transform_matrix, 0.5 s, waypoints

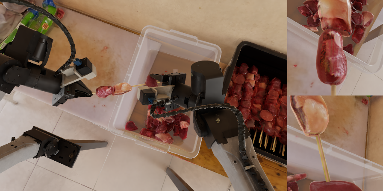R 315 30 220, 19 81 -55, 80 20 57, 44. L 214 195 217, 16 -65 -74, -81 -52 28, 3. Camera 148 -7 742, 23 9 -97, 38 -93 0
right matrix: -0.573 0.798 0.187 0.315 0.548 0.204 0.811 0.030 0.609 0.567 -0.555 0.220; gripper: 0.044
left matrix: 0.567 -0.808 0.160 0.214 -0.553 -0.518 -0.652 0.195 0.610 0.281 -0.741 0.217; gripper: 0.003

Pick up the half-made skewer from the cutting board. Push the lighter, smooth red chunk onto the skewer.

right matrix: -0.590 0.789 0.170 0.298 0.517 0.208 0.830 0.057 0.620 0.578 -0.531 0.225; gripper: 0.030
left matrix: 0.557 -0.814 0.165 0.217 -0.554 -0.512 -0.656 0.194 0.619 0.274 -0.736 0.218; gripper: 0.000
